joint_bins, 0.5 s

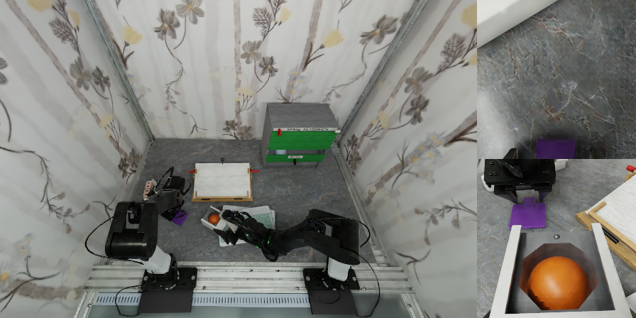R joints 69 107 37 49 8 3, 191 117 85, 47 81 -36, 87 -50 0, 75. L joints -1 90 40 -28 -23 -64, 269 367 15, 18 39 -90, 90 -43 0, 45. Camera -107 61 878, 63 -1 -78, 0 -100 2

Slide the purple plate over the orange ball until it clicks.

128 128 128 128 128 128 92 127 119 136 111 128 129 0
